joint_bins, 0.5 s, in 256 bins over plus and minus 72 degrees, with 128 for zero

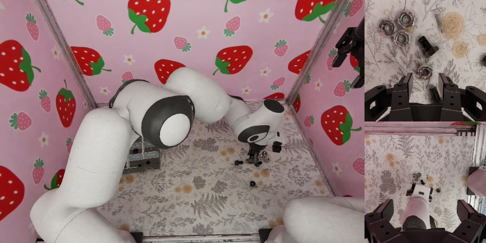R joints -4 -38 -6 -122 -4 84 35, 321 -385 519, 0 0 -100, -100 -1 0, 85. L joints -35 41 -25 -102 23 138 -12, 348 -248 51, -1 0 -100, -97 26 1, 36. Camera -114 53 866, 64 0 -77, -2 -100 -2

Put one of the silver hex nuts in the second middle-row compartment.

128 128 128 128 128 128 128 255 126 133 131 130 130 131 126 96
